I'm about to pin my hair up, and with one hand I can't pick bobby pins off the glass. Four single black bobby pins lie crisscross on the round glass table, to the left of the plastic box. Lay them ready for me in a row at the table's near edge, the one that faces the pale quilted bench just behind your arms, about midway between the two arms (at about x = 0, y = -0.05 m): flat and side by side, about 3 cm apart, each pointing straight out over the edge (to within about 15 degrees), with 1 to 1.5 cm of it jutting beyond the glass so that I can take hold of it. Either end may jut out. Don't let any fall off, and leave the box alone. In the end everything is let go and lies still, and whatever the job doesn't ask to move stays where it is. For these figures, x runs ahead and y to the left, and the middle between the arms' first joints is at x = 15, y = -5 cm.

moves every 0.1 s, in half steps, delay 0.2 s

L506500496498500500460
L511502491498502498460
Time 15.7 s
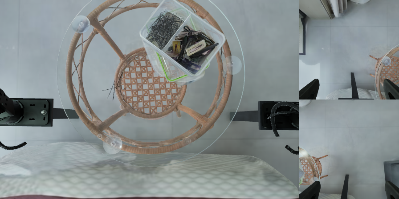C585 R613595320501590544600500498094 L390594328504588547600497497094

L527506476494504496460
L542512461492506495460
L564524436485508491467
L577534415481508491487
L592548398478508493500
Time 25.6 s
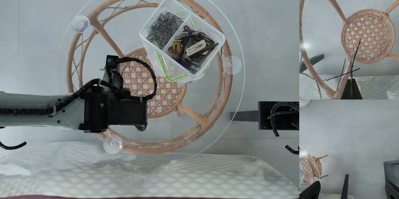C585 R613595320501590544600500498094 L472669273506594534599499487001

L506472498499502488500
L512456497499502482499
L518442497498502476499
L520438495498502476499
L518444495499502478499
L510462495499502486499
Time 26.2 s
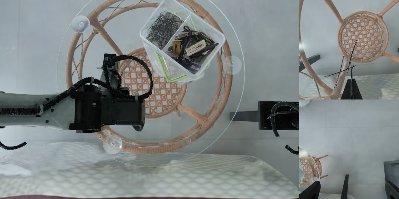C585 R613595320501590544600500498094 L473664273513593534599491488001

L506476496498502492499
L498502496498502502499
L492522497499502510499
L492522497499502510499
L494518496499502508499
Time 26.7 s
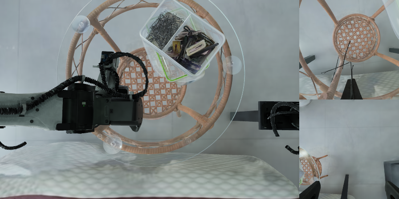C585 R613595320501590544600500498094 L474661273517592534598486488001

L498504496
L500500496
L500500496
L500500496
L498500496
L500500496
L500500496
L500500496
L500500496
L500500496
L500500496
L502488496498502496499
L508474496499502490499
L514466493497508490499
L519456489497516488499
L531462478496538498499
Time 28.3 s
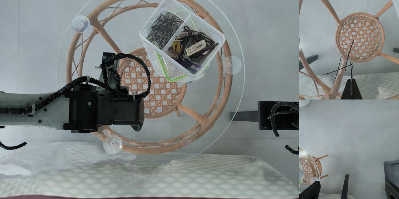C585 R613595320501590544600500498094 L473663273515593534599489488001

L542470469497558508499
L559476452495590516499
L568482440496614524499
L569492426498640532499
L571494413498656532499
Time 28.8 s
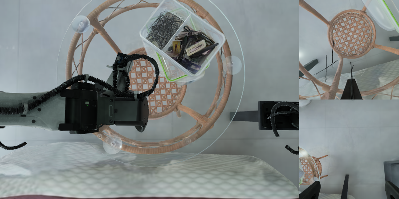C585 R613595320501590544600500498094 L481659271522594527592489462001

L568494406498668528499
L566492402498674524499
L560494400497678516499
L558492398497680510499
L554492394496680502499
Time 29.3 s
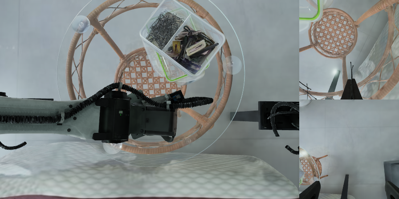C585 R613595320501590544600500498094 L499659258522597506527500404001

L551492393494680496499
L545492393493672490499
L538492397491664485499
L524496410491642487499
L517502419489622487499
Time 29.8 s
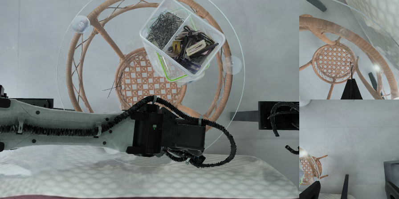C585 R613595320501590544600500498094 L514660240517597486432502427001

L504514436490592495499
L495524446490568501499
L487526459490544507499
L488522465491528509499
L490508469490518507499
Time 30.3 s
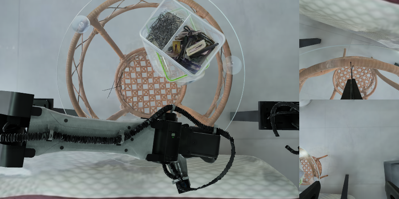C585 R613595320501590544600500498094 L517663230511596476403505477001

L494496470490512505499
L494490470492510502499
L494490472492508502499
L494490472492508504499
L494490472492508504499
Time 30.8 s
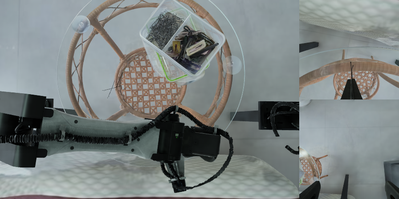C585 R613595320501590544600500498094 L516667229507597475401503484001

L494490472492508504499
L494492472492508504499
L492494472492508504499
L493496476492506504499
L491498483492504504499
L493498484494504504499
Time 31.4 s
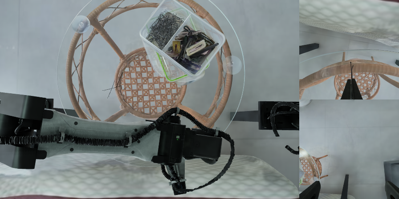C585 R613595320501590544600500498094 L516666227507596474401503485001

L493498484494504504499
L493498484494504504499
L493498484494504504499
L493498484494504504499
L493498484494504504499
L495498486494504502499
L497498490
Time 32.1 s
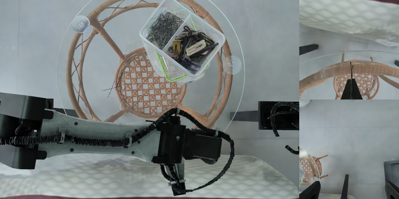C585 R613595320501590544600500498094 L516666227506596473401502486001

L498498494
hold
hold
hold
L495504490494500502499
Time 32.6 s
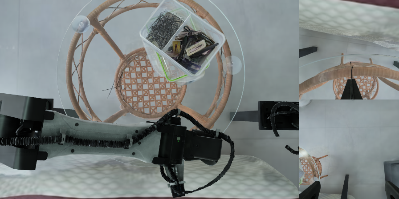C585 R613595320501590544600500498094 L515666226505596471401501487001

L493510480488500507499
L491512477487502509499
L488516475485502509499
L491510479486500507499
L495504482488500505499
L497502488494500502499
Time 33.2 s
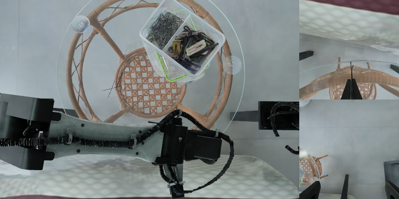C585 R613595320501590544600500498094 L514667223501594465401497488001

L498504492
L498502496
hold
hold
hold
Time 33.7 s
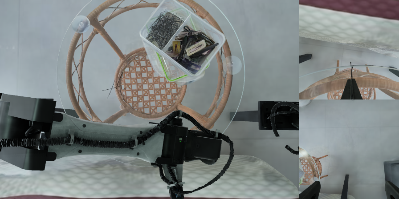C585 R613595320501590544600500498094 L514667221500593462401495489001

L500502498498498502514
L500502498498498502513
L500502498498498502510
hold
hold
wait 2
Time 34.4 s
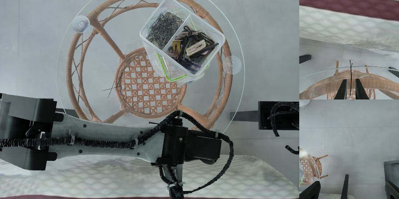C585 R613595320501590544600500498094 L513668221500592462401495489013

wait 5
L506466500499500492507
L514434499499500482507
L511422511499490480500
L510412525499482480500
L492424563503456486500
L476450596508434494500
L455476639510404499500
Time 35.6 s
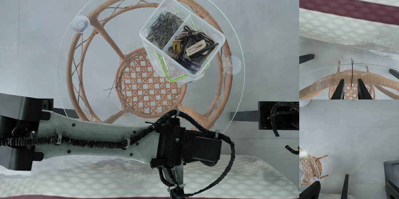C585 R613595320501590544600500498094 L514661221504592461401498485019

L450482661514384497500
L440478666513372489500
L438472662513366481500
L431472653510362471500
L427474647510360465500
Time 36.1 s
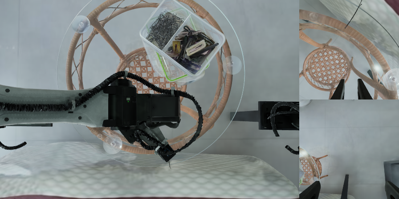C585 R613595320501590544600500498094 L497660246515594471428490431019

L430486629508370465500
L439494616508380463500
L462512591508408473500
L472524572509430483500
L493526553509456491500
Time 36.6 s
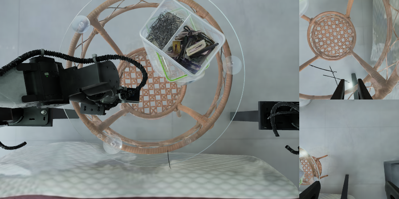C585 R613595320501590544600500498094 L475660269536593492495493400019

L501528540510472497500
L506518534512482495500
L508510532514488493500
L510498531515490489500
L510496531515492489500
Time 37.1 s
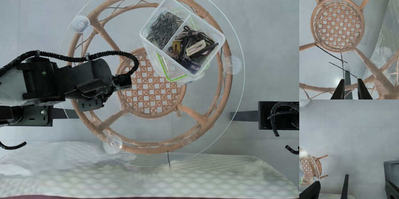C585 R613595320501590544600500498094 L470666273533594497516491402019

L508496532515492489500
L508496530515492491500
L508496530515492491500
L508496530515492491500
L508496530515492491500
L508496530515492489500
L508496526513494491500
